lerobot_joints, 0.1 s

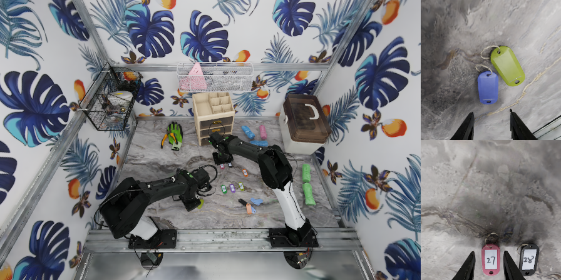R joints 40 132 103 -49 7 26, 389 -8 25, 22 4 -98, 22 -98 1, 33. L joints -46 85 43 -50 0 10, 146 154 34, -4 4 -100, -83 -56 1, 41. Camera -131 62 892, 62 -1 -79, -1 -100 0
{"right_j1.pos": 39.7, "right_j2.pos": 132.0, "right_j3.pos": 103.1, "right_j4.pos": -49.4, "right_j5.pos": 7.2, "right_j6.pos": 26.4, "right_grip.pos": 34, "left_j1.pos": -46.5, "left_j2.pos": 85.0, "left_j3.pos": 42.9, "left_j4.pos": -49.8, "left_j5.pos": 0.0, "left_j6.pos": 9.7, "left_grip.pos": 44}

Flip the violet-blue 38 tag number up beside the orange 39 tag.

{"right_j1.pos": 39.7, "right_j2.pos": 129.9, "right_j3.pos": 107.2, "right_j4.pos": -56.3, "right_j5.pos": 7.3, "right_j6.pos": 26.4, "right_grip.pos": 35, "left_j1.pos": -46.3, "left_j2.pos": 87.1, "left_j3.pos": 41.2, "left_j4.pos": -44.0, "left_j5.pos": -0.2, "left_j6.pos": 10.5, "left_grip.pos": 44}
